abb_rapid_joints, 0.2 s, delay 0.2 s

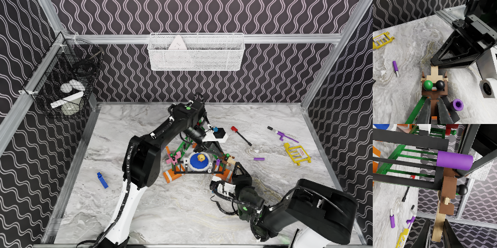R joints 54 96 12 75 53 -91, 287 -134 129, 100 2 -7, 6 13 99, 17. L joints -31 137 124 -73 60 85, 331 -66 151, -42 -76 -50, -88 48 0, 9. Camera -125 56 891, 63 1 -78, 0 -100 -1
T_ROB_R: MoveAbsJ [54.4,95.6,12.2,75.4,53.0,-90.9], vmax, fine, tool0;
T_ROB_R: g_MoveTo 17.0;
T_ROB_L: MoveAbsJ [-30.8,136.6,124.2,-73.2,60.4,84.9], vmax, fine, tool0;
T_ROB_L: g_MoveTo 9.4;

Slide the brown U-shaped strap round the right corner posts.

T_ROB_R: MoveAbsJ [54.6,92.1,13.0,69.4,53.6,-90.4], vmax, fine, tool0;
T_ROB_R: g_MoveTo 16.9;
T_ROB_L: g_MoveTo 0.0;
